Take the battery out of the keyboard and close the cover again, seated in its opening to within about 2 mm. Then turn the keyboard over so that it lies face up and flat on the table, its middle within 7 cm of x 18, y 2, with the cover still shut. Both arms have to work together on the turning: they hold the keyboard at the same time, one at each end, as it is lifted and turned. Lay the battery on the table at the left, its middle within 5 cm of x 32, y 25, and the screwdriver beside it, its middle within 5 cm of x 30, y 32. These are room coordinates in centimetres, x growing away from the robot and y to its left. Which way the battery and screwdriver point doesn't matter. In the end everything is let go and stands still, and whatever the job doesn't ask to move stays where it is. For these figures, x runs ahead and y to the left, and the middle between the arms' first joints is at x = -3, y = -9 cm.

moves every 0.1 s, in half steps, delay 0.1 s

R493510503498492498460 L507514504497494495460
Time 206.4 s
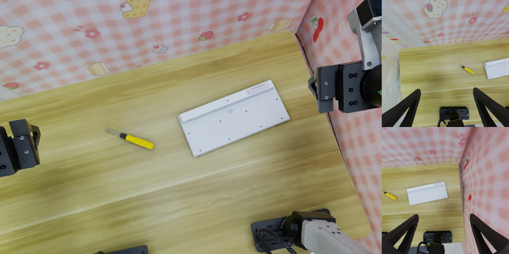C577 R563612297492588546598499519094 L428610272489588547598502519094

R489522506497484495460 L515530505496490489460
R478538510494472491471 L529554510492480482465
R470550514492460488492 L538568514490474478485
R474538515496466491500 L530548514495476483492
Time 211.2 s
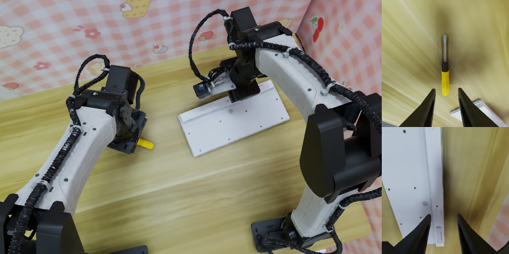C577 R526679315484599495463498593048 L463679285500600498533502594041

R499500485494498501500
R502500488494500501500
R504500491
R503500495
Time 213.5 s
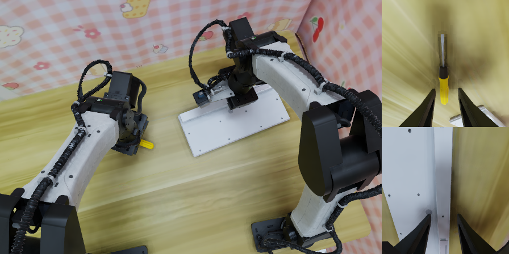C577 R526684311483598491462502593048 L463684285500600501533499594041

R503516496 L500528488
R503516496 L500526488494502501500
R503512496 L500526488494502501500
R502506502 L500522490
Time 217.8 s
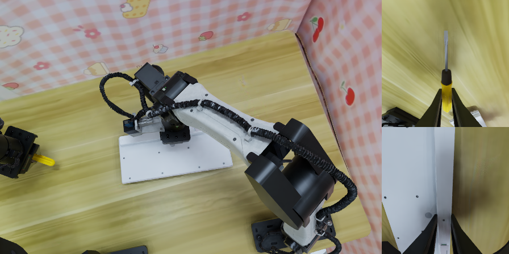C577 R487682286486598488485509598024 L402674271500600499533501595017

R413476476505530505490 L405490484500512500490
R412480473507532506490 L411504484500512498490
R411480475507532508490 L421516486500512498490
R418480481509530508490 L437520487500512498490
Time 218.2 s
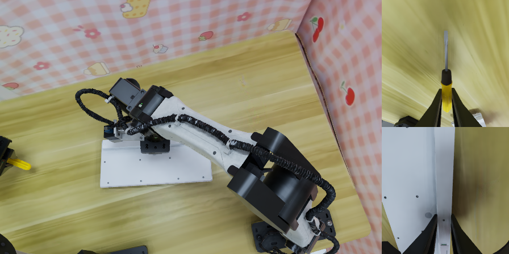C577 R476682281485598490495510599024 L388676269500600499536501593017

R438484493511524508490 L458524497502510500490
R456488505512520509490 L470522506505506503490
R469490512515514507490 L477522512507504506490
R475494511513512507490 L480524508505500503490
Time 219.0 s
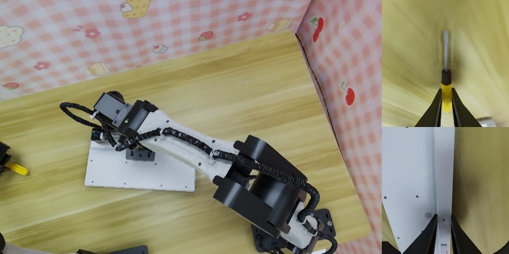C577 R469685279483598496505505600024 L383684267501600498541501591017

R484502499509506504490 L487520501
R484502499510506502490 L489522502
R484500499510504502490 L489514502
R484498499508504502490 L489508502
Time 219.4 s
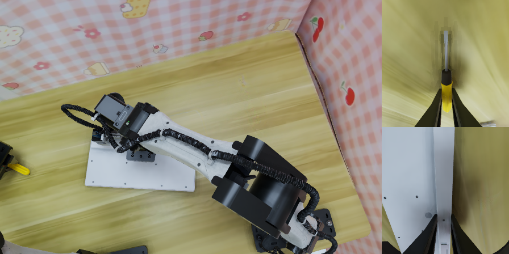C577 R469686279483598497505504600024 L383687268501600499541501591017

R484498499507504504490 L487504501
R484498499507504504490 L490502500
R484498499507504504490 L490502500
R484498499507504504490 L492502498
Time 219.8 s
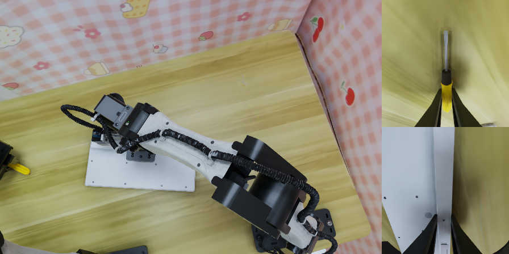C577 R469686279483598497505504600024 L383687268501600499541501591017

R484498499507504504490 L492502498
R484498499507504504490 L492502500
R484498499507504504490 L492502500
R484498499507504504490 L492502500
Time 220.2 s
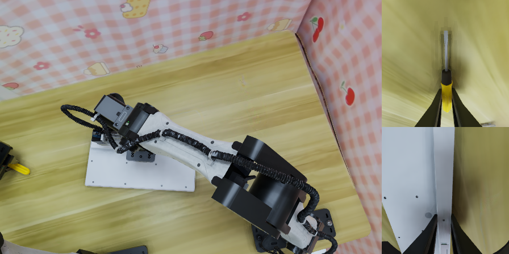C577 R469686279483598497505504600024 L383687268501600500541500591017

R484498499507504504540 L492502500500498502524
R484498499507504504540 L492502500500498502524
R484498499507504504540 L492502500500498502520
R491496496504504501534 L494498501
R496496499502504498528 L496498499
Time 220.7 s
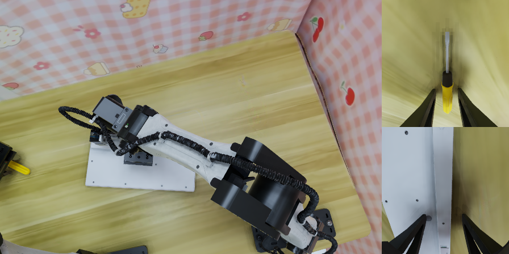C577 R467686279481598499505502600073 L382688268502600500540499591039

R502498500502504498513 L496498499
R504498503 L496498501
R504498503 L496498499
R504498501 L496498501
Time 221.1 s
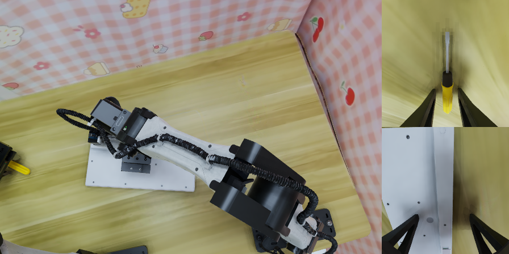C577 R466686278481598500507501600093 L382688268501600500540500592039

R502482500 L496484499
R502468500 L498468502
R506442499498506498500 L500446500502502509500
R508414502498512498500 L507428497503504515500
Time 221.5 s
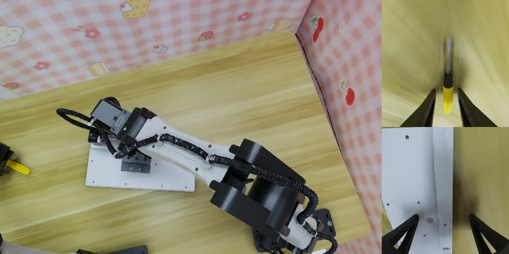C577 R467686278481598500508501600093 L381687268500600500540500592039

R512412502496526499500 L516434493507508526500
R518422502496538501500 L518438492512510539500
R529438500494546499500 L519458496517512546500
R531450500494552499500 L509472508520512551500
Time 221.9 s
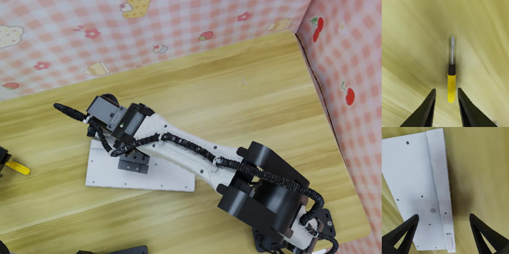C577 R468680278484599500519503598093 L382681265489599502541503591039

R535460499493554496500 L496476518523512556500
R537468498493556496500 L489474522526510561500
R541470498493556496500 L484468525530510563500
R543470501493556496500 L482462527532508564500
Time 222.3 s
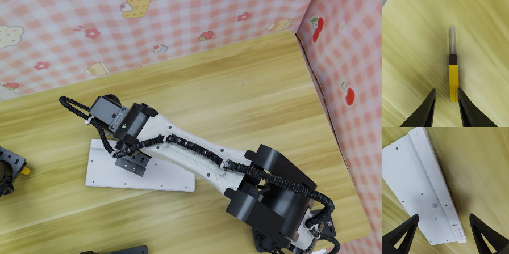C577 R471679277486599500542506590093 L386683263469595508544507590039

R542468503495558497500 L480460528534506562500
R542468505495558497500 L479458530536506563500
R542470505495558495500 L481456531537504559500
R542470505495558495500 L481452531537502559500
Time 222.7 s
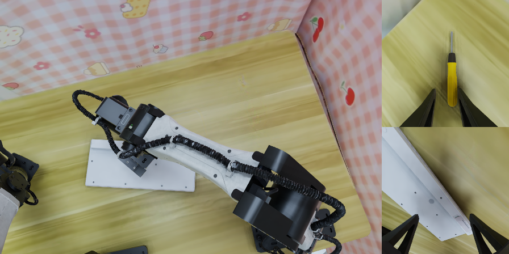C577 R476679276489599500565507576093 L387685262449584517544509589039

R542472503497558495500 L481446533537502557500
R545472501497558495500 L481442531540500555500
R545470501497558495500 L483440531538500551500
R542470503497558495500 L484442529539500549500
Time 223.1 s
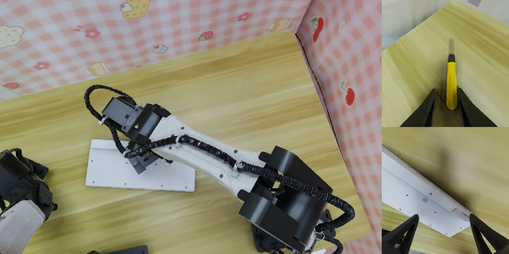C577 R480679276492600499582507556093 L387685262433570525542508590039

R544472503499558494500 L488450526534500542500
R545474501499558494500 L494458521531500537500
R545474501499556494500 L494456521528500532500
R542472503499552494500 L496454522526500530500
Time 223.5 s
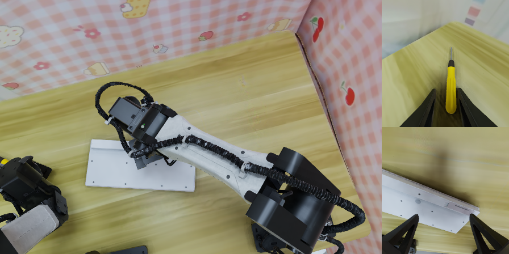C577 R484679276495600500594505532093 L387684262424557530540505591039

R538472504499544496500 L496454520521500525500
R536472503499540496500 L499458516518502520500
R536474501499538494500 L501462515513502515500
R535474501501534494500 L504470511510504510500
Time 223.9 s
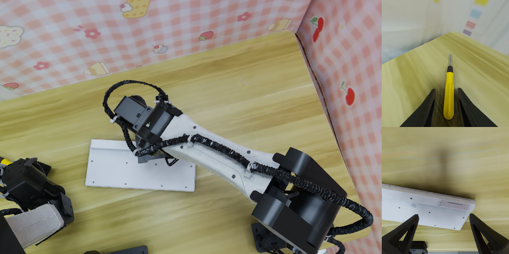C577 R487678276497600499599503512093 L386682264419548533539502592039

R533476501501530494500 L506476509509504508500
R533474501501528496500 L506478509509504508500
R530474502501520496500 L505480507507504508500
R526474501500514498500 L503482507505502505500
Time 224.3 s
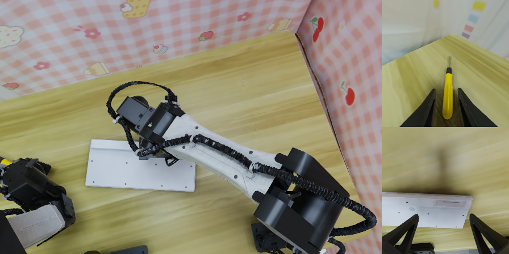C577 R489679276499600500600501499093 L386681264418546534539501592039

R522474501500508498500 L499486504
R522474501500506498500 L500488502
R520474502 L500490502
R520474502 L500494500
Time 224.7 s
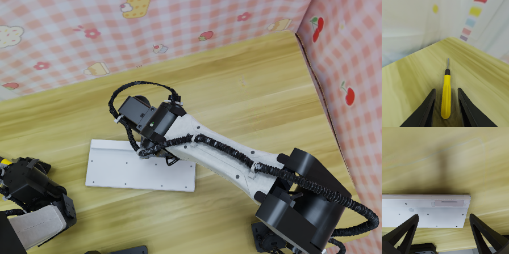C577 R490678276499600499600501495093 L386679265418544536540500592039

R518478502
R512488500
R506496499 L500504498
L500504498
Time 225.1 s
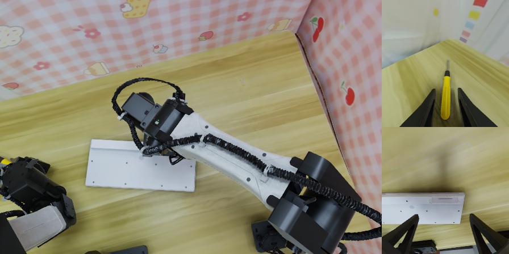C577 R492675276499600500600501493093 L386678265417543536540500592039

L500504498
L500504498
L500504498
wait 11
R504510503 L491510506500504500500
R509518506502498500500 L479516512500506500500
R513526507 L472522517500510500500
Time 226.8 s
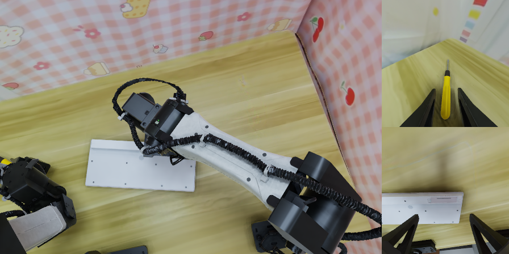C577 R492675276500600500600500493093 L386679265418544536540500592039

R515532505 L466516526504512503500
R513530505 L466502538509514506500
R509528506502494500500 L467494542511514506500
R505522505504494501500 L474490535511512506500
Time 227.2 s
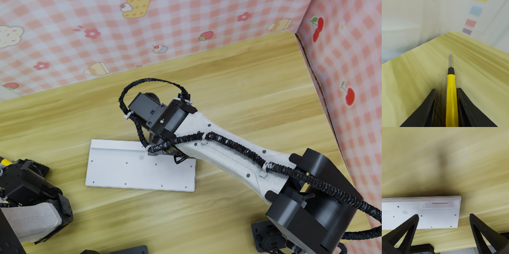C577 R495678277500600500600500492093 L383685264420548536542503591039

R504520503502494500500 L477490530509510506500
R506522501 L480494528509508506500
R506520501 L480496527507508506500
R506522499 L481496525507506506500
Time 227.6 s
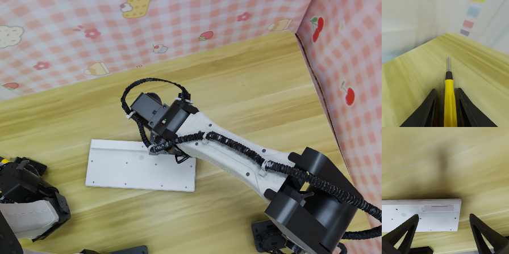C577 R495680278500600501600500493093 L381686266421547539545502589039

R506522499 L481496523507506506500
R504524499 L483498521507506504500
R505524497 L484500519507506504500
R505522497 L488502516505504503500
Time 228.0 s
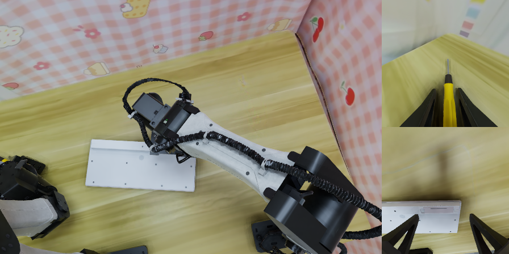C577 R495681278499600501600501493093 L379686267420545540546502589039

R507522497 L489504514504504503500
R507522497 L491504514
R507520497 L493504513
R505518497 L493504513
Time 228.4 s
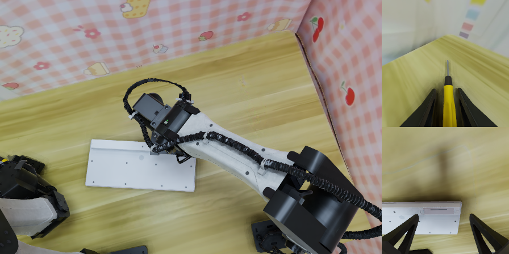C577 R495682278499600501600501494093 L379686268420544541546501589039

R503512496 L494504511
R500506498 L494504511
L494504509
L497504505
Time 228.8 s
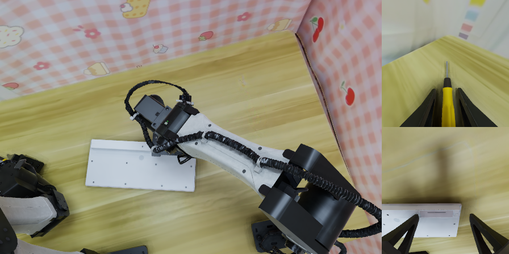C577 R496683278500600501600500495093 L378686269420543542546501589040

L500504502
L502504500
L502504500
L502504500
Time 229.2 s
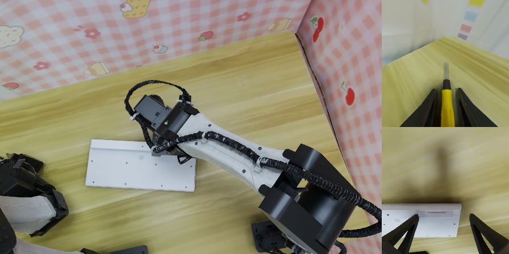C577 R496683278500600501600500495093 L378686269420543542547501588040

L502504500
L502504500
L502504498
L502504498
L502504498
L502504498
L502504498
L502504498
L502504498
hold
L502504498
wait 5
R500504500 L502504498500500498461
R500506498 L502502498500500498461
R500508498 L500504498500500498483
R500510498 L502504498498500498484
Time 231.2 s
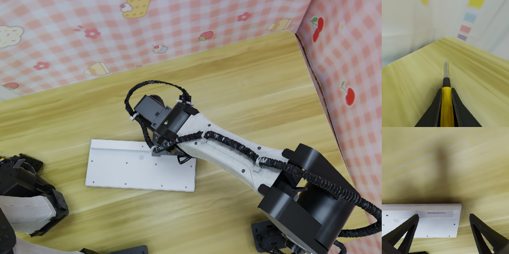C577 R496684278500600501600500495093 L378686270420542543547500588017

R500510500 L502504498498500498484
R500510500 L502504498498500498484
R500508500 L502504498
R500506500 L502504498
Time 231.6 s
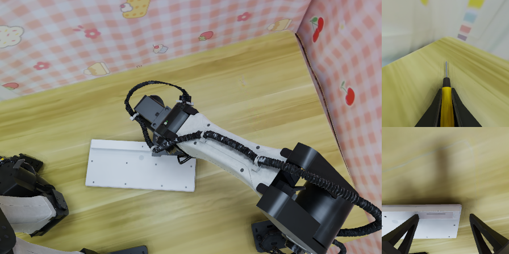C577 R496684278501600500600499495093 L378686270420542543547500588017

R500506500 L502504498
R500504500 L502504498
L502504498
L502504498
hold
R502504498
R502504498500500500495
R502504498500500500495
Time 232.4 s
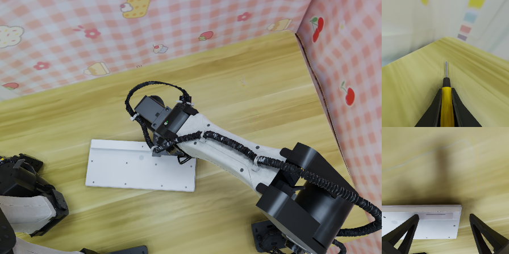C577 R496684278500600500600500495093 L378686270420542543547500588017

R502504498500500500495
R504502499500500500495
R504502499500500500495
R507502497500500498495
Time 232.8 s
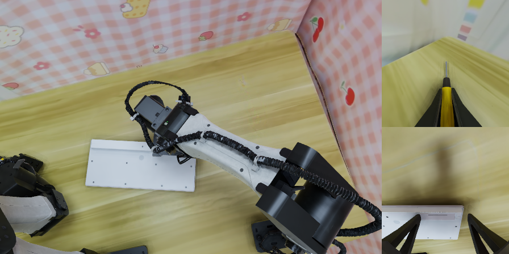C577 R495685278498600501600502495084 L378686270420542543547500588017

R507502497500500498495
R509502496501500496495
R511500496501500496495
R511502496501500496495
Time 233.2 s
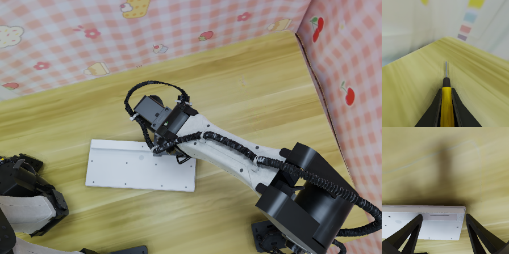C577 R494685278497600501600503495079 L378686270420542543547500588017

R513500497499500494495
R515500495499500494495
R515500495499500494495
R515500495499500494495
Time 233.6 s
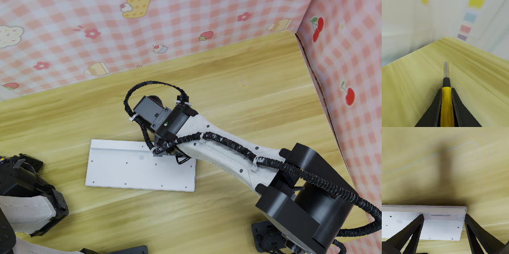C577 R494685278497600502600503495074 L378686270420542543547500588017

R513500495499500494495
R513500495499500496495
R513500495499500496495
R513500495499500496508
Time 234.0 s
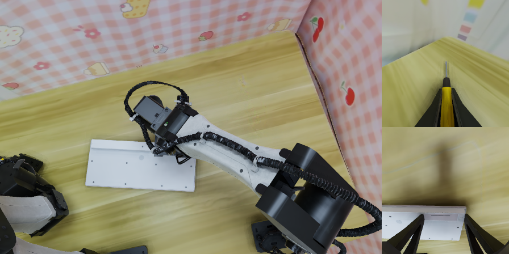C577 R494685278497600502600503495073 L378686270420542543547500588017

R513500495
R513500495
R513500495
R513500495
R513500495
R513500495
R513500495
R507498497498500498500
R502498500500500502500
R500498500
R502496500498500508500
R502494500500500512500
R504492499499500516500
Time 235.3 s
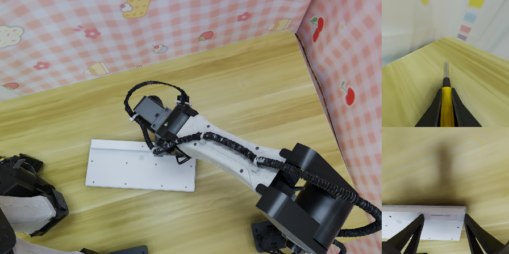C577 R494685278497600502600504495073 L378686270420542543547500588017

R502490498498500520500
R502488500498500520500
R502486500498500520500
R502486498498500520500
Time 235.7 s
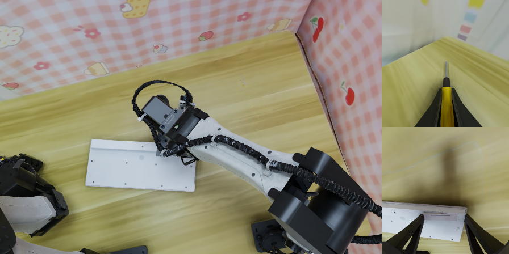C577 R494684278489599503599512495073 L378686270420542543547500588017

R502486498499500522500
R502484498500500520500
R502484498498498520500
R504484499498498518500
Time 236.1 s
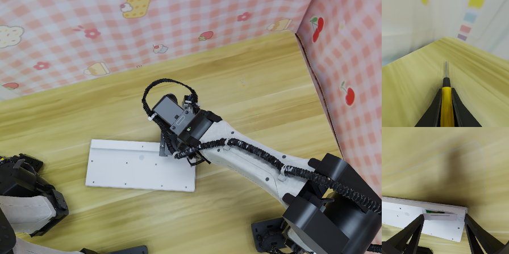C577 R494684278480598504598521495073 L378686270420542543547500588017

R504484499498498518500
R502486498500498512500
R502488498498500508500
R504488499
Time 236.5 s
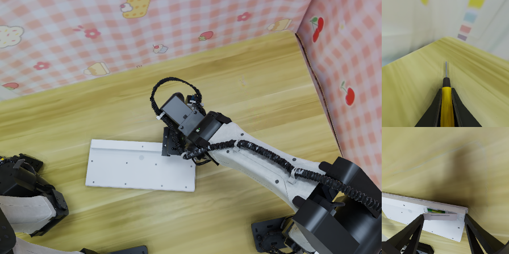C577 R494683278473596503596527495074 L378686270420542543547500588017

R505488497
R505488497
R504488499
R502490498
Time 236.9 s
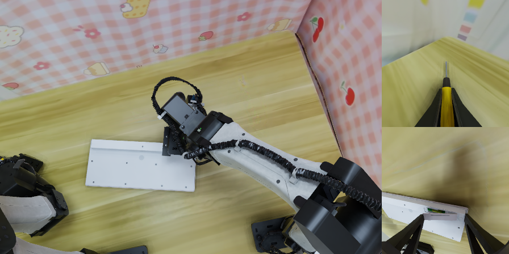C577 R494683278472596503596528495074 L378686270420542543547500588017

R502490498
R500490500
R498490500
R498490502
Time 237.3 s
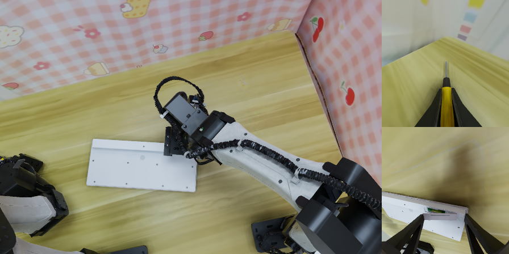C577 R495683278472596502596528494074 L378686270420542543547500588017

R496490501
R493492503
R493494505
R493496505
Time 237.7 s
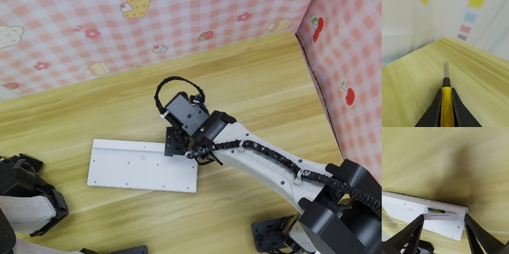C577 R496682278472596502596528494074 L378686270420542543547500588017

R493496503
R493496505
R493496505
R493496503
R493496503
R493496505
R495496505
R495496505
R495496503
R495498503
R497498504
R497498504502500500521
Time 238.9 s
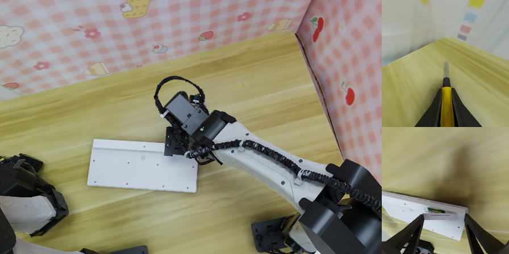C577 R495682278473596502596527494074 L378686270420542543547500588017

R498500502502498500521
R498500500500498500513
R502504498
R502504498
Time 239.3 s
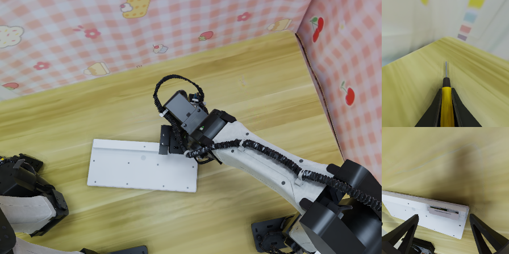C577 R495681278472596502596528495094 L378686270420542543547500588017

R502504498
R502504498
R502504498
R498506498500500492500
R496506497497500483500
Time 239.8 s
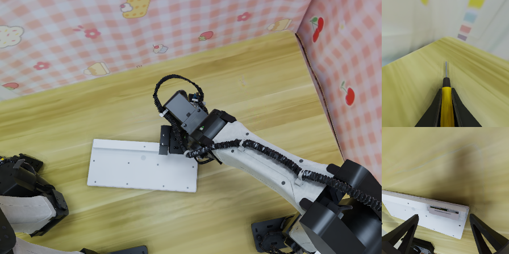C577 R495681278472596503596528495094 L378686270420542543547500588017

R496508497497502473500
R498518491496502462500
R509532486493504456500
R520538482490506451500
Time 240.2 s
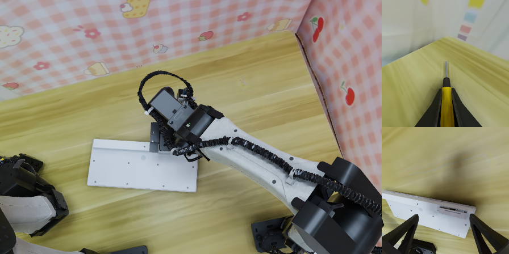C577 R490678280477597505597523499094 L378686270420542543547500588017

R528538485491508457500
R530534486492508461500
R532532484494508470500
R528530485495508476500
